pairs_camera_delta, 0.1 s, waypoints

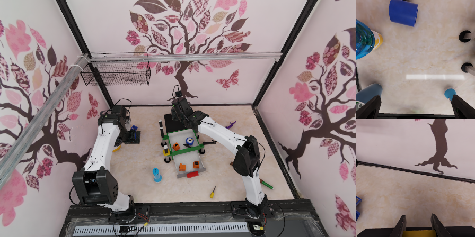R 0 -54 867, -21 -32 92, 97 -20 16, 36. L -262 125 802, -1 48 88, 100 -2 2, 94. Camera 888, -1 -64 -77

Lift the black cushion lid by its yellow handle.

R: position x=-1 y=-1 z=+3 rotation rx=+0.3 ry=-0.3 rz=-0.4 grip=-4 | L: position x=+0 y=+0 z=-1 rotation rx=-0.1 ry=+0.1 rz=-0.1
